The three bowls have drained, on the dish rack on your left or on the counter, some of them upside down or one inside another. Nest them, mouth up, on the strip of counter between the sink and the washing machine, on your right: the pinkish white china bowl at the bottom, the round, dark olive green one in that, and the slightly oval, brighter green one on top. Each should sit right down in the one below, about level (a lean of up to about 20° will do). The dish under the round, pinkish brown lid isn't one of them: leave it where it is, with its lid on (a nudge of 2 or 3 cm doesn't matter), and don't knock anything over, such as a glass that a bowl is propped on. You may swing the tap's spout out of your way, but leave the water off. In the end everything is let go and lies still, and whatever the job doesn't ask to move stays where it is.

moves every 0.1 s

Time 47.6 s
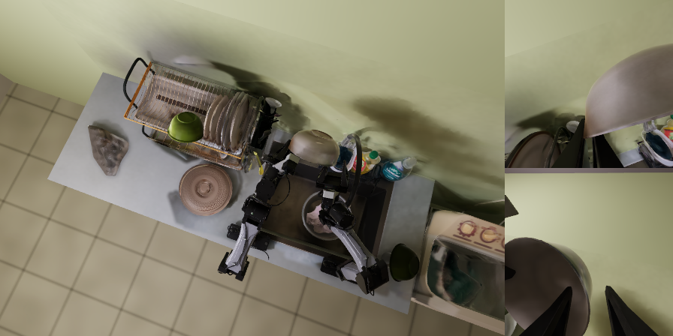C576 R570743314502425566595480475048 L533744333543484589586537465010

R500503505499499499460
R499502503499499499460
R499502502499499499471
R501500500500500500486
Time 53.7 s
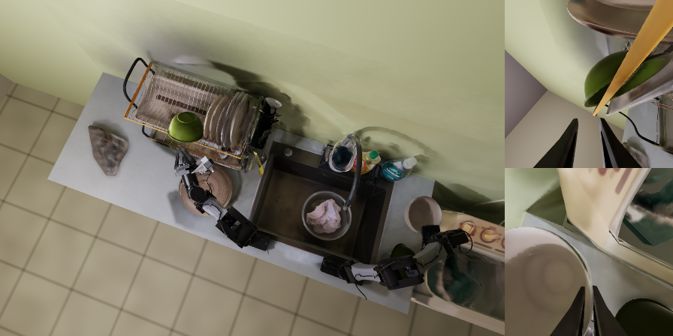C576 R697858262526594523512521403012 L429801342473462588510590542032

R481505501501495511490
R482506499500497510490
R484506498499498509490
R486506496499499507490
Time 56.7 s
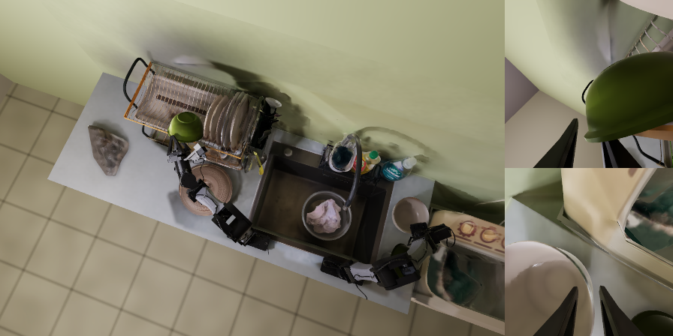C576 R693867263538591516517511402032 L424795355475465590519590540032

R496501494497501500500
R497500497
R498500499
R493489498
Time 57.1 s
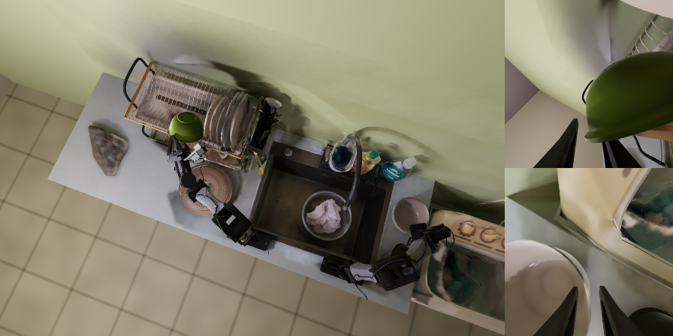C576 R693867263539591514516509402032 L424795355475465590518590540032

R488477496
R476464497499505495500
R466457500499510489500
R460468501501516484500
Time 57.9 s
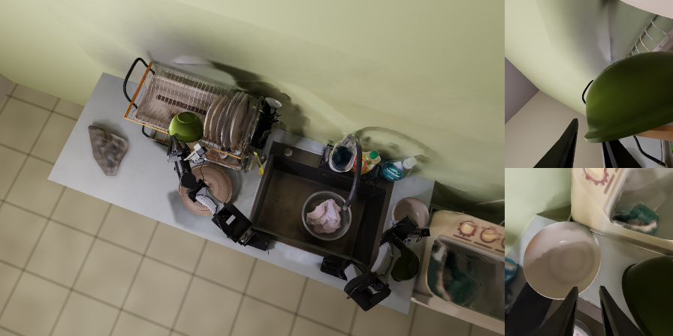C576 R669856264565575508501510401032 L424795355475465590518590540032

R492501496514532470500
R493501493515531468500
R491501489515531467500
R492500484516529467500
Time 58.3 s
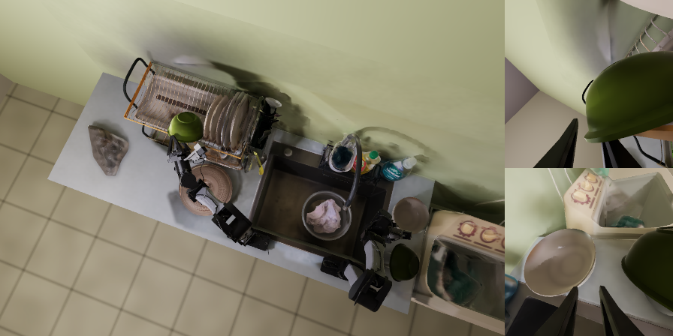C576 R662861265584554499484523404032 L424795355475465590518590540032

R491498481516527467500
R495496476515524469500
R498497475514522471500
R500497474512519475500
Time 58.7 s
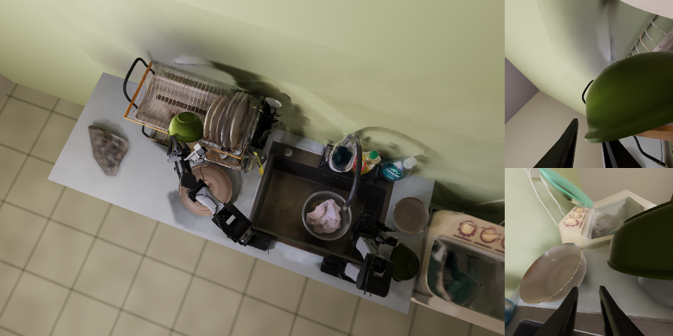C576 R659864260594531487474539412032 L424795355475465590518590540032

R500498476510516479500
R500496480508513483500
R499496484506511487500
R499497489503508491500
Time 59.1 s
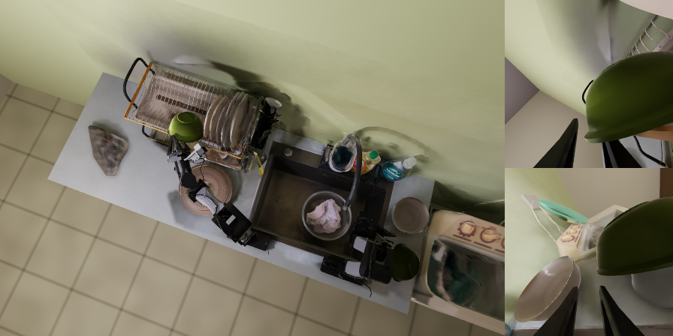C576 R659864255596519479472552419032 L424795355475465590518590540032

R499498492500505495500
R499501493497503497500
R499503494495502499500
R499504494494502499500
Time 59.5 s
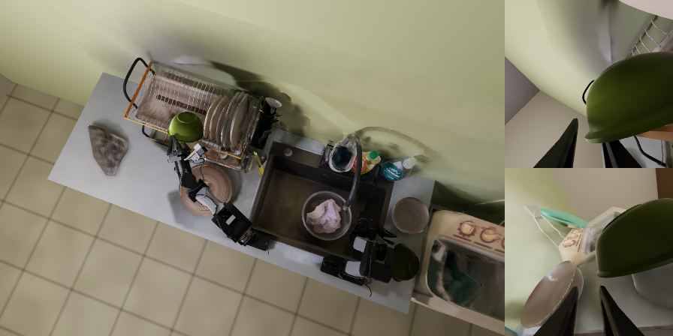C576 R659864255596516477472557423032 L424795355475464590518590540032

R499504494492502500500
R499504495493501500500
R499502496495501501500
R499501498496500501500
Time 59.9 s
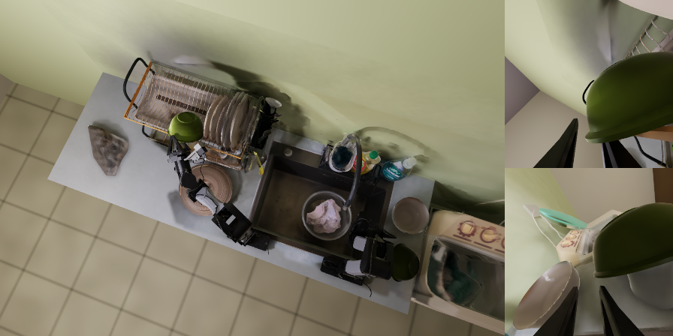C576 R659864254596515476471553420032 L424795355475464590518590540032

R500501499
hold
hold
R505504497501503501500
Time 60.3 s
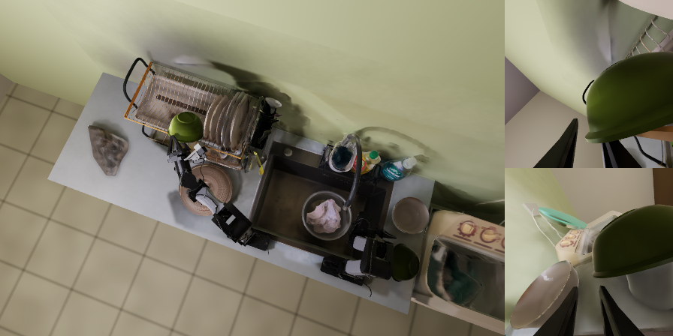C576 R658864254596515475471552420032 L424795355475464590518590540032

R509509494503505501500
R513511492505507501500
R516512493506507500500
R515507498509505499500
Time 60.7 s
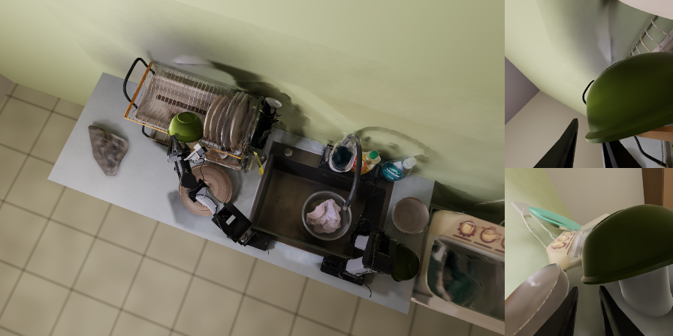C576 R661868250593515468465549420032 L424795355475464590518590540032

R514503503509502499500
R513500505509501499500
R513501505507500500500
R513503504505500501500
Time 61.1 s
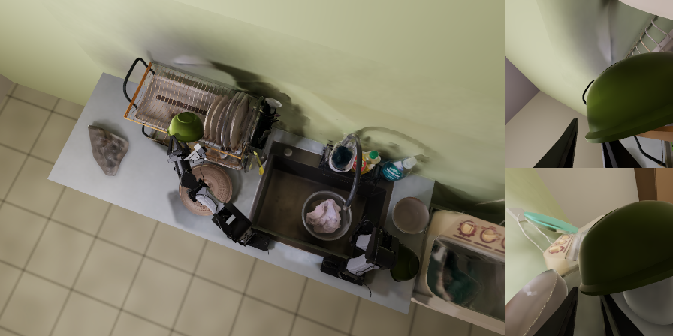C576 R664868249592515464462553424032 L424795355475464590518590540032

R514504504505500501500
R514503505505500501500
R513503506505499501500
R512502507505498500500
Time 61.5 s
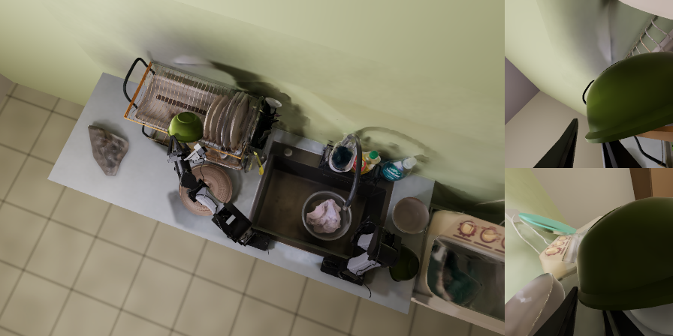C576 R666868248591515462460553425032 L424795355475464590518590540032

R511503506504497501500
R511502506505497500500
R511501506505497500500
R511501505505497500500
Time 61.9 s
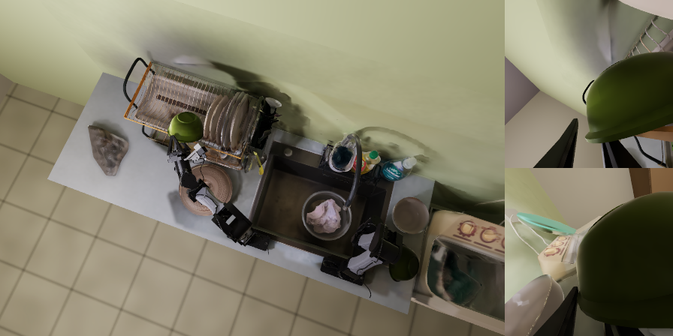C576 R668869248591515461459552425032 L424795355475464590518590540032

R511502505504496500500
R511502504505496500500
R512502504504496500500
R512500504505496500500
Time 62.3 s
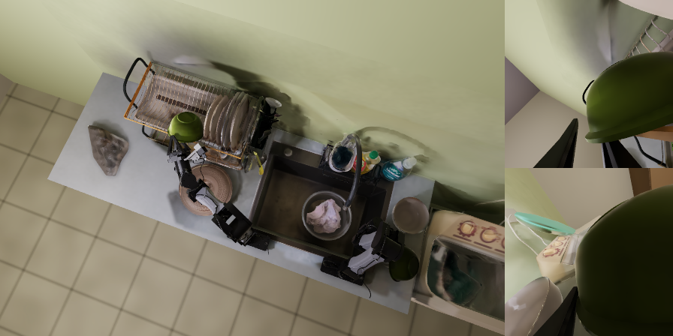C576 R670869247591515461459553426032 L424795355475464590518590540032

R512501504504496500500
R510501505504496500500
R508501506504495500500
R506500507504495500500
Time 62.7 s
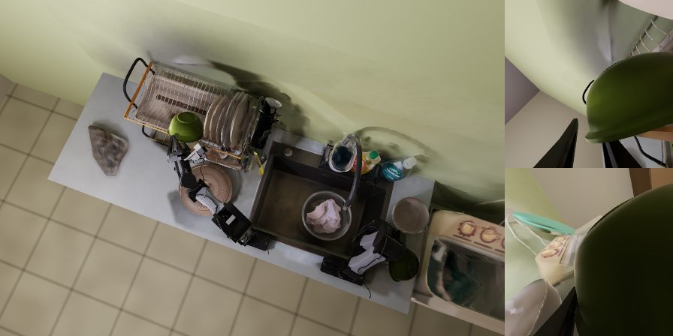C576 R671869247591516461459553426032 L424795355475464590518590540032

R506501506504496500500
R505501505504496500500
R505501505504496500500
R504501505503497500500
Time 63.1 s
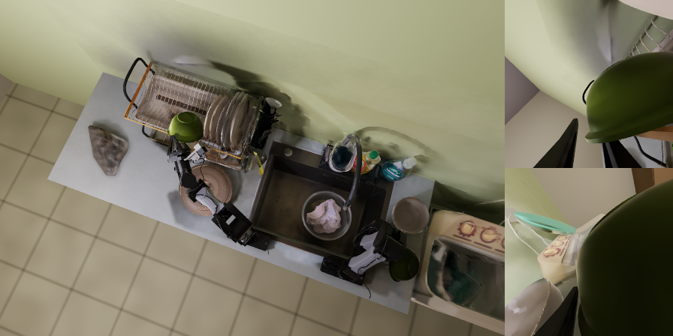C576 R672869248591517463460554426032 L424795355475464590518590540032

R502501503
R501501502
hold
hold
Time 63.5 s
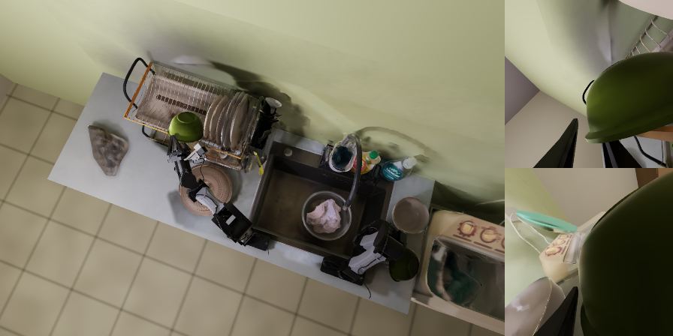C576 R672870248592517465462555426032 L424795355475464590518590540032

hold
hold
R500500499500500500468 L500500500500500500468
R500500499500500500468 L500500500500500500468
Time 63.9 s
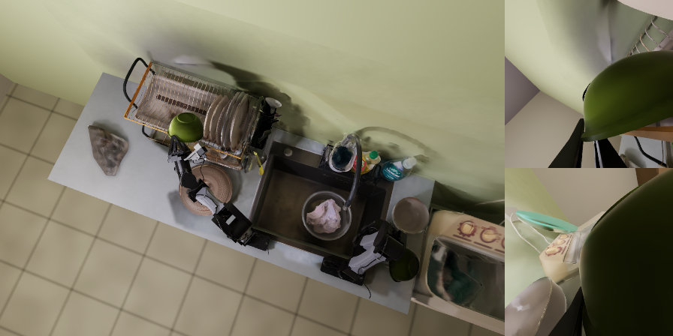C576 R672870248592517465462555426014 L424794355476464590518590541014

R500500499500500500487 L500500500500500500486
R500500499500500500487 L499502500500500499486
R500500499500500500487 L499502500500500499486
L499502500
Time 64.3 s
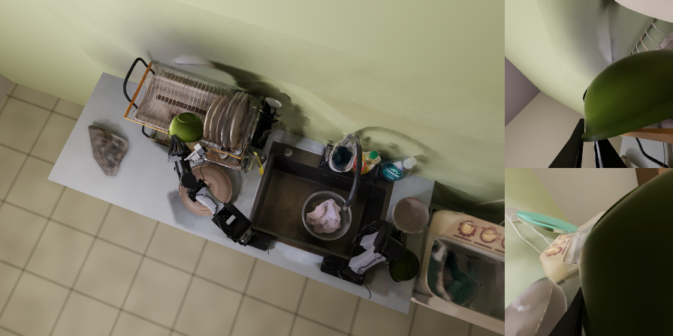C576 R672870248592517465462556426014 L424794355476464590517590541014

L499502500
R499494500 L497488501
R499488500 L495474501
R499482500 L492451501
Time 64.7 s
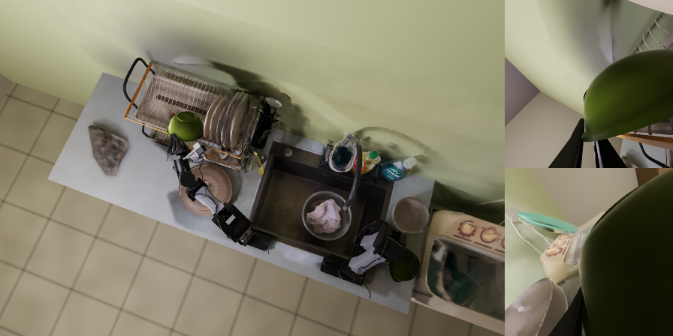C576 R672868248592517465462556427014 L423791356476464590518590540014

R499478501 L490433498
R498476501 L491419495502496493490
R498474500496500503490 L493411492504493487490
R497473505490499505490 L498418489507488478490
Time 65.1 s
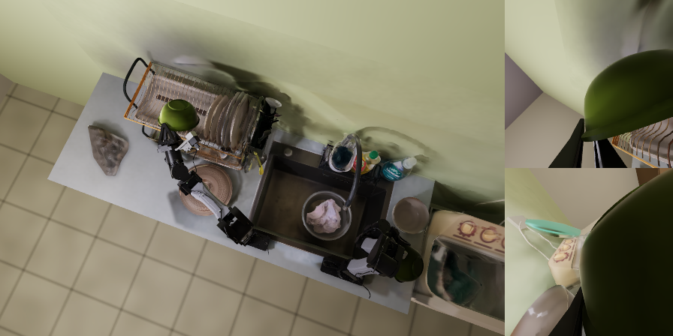C576 R673859249593516466463558428014 L420767358474461589519588544014

R496473511484497507490 L498429489510484471490
R495480518474495511490 L509447490510484465490
R493484522467493513490 L512456488511483462490
R492487521462492514490 L523461480511484460490
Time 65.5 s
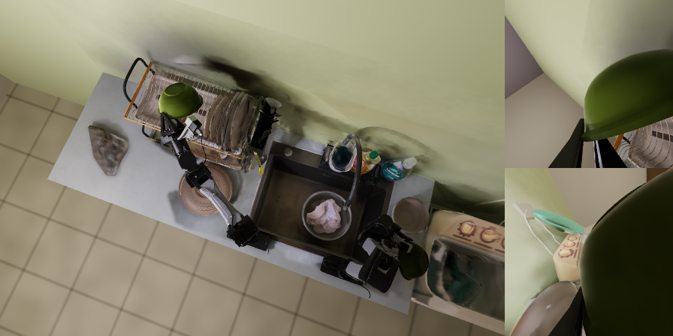C576 R672853254593518469464541416014 L426750360456463582538575554014

R492487519460492513490 L534460474512485460490
R492486516460492512490 L550464467511489461490
R493484516461492512490 L560469463511493461490
R494482515462492511490 L566481460508498463490
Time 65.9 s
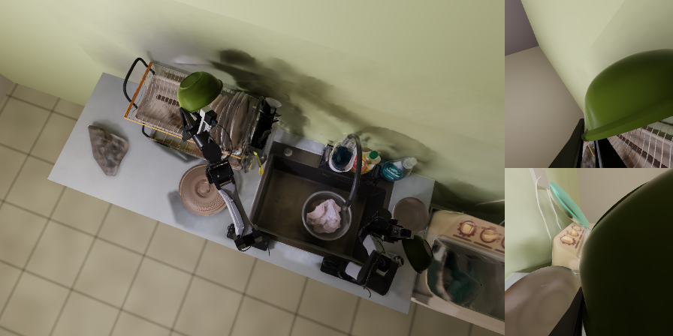C576 R671851259594520472471503404014 L447738359444474579560552560014

R494481514462491511490 L568490460506502464490
R494483512462491511490 L568500462502506467490
R495484512463490512490 L568506464500510469490
R496484512463490512490 L567510465499514471490
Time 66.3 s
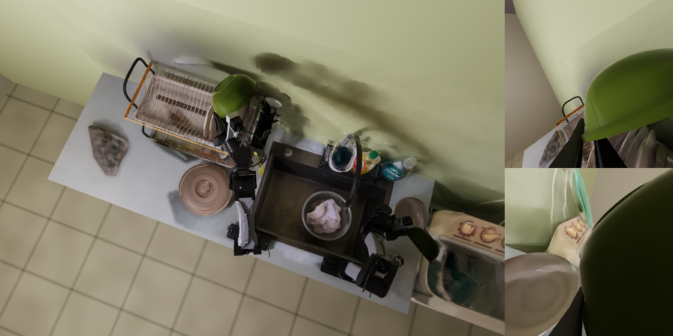C576 R670848263594521473481466408014 L475737354451490587582529550014

R496484511464489512490 L567512465498516473490
R496485510464488512490 L566511464497518475490
R496485509465488513490 L564510464497520476490
R497484508466488513490 L560510463496521476490
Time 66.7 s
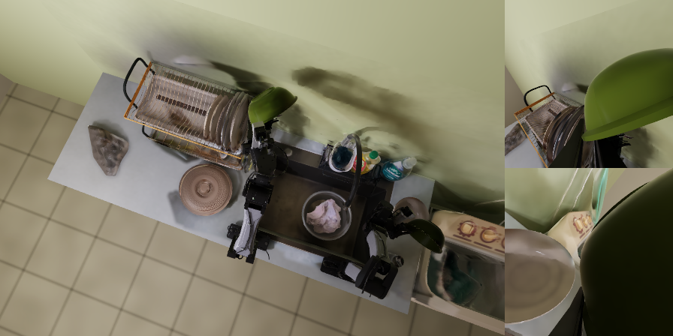C576 R671847265594525475497434425014 L503742348475504597596511524014

R498484507466488513490 L558510462495521476490
R498484505466489513490 L558509461493522477490
R499485503466489513490 L559509461492523477490
R500485501467489513490 L558510459490523477490
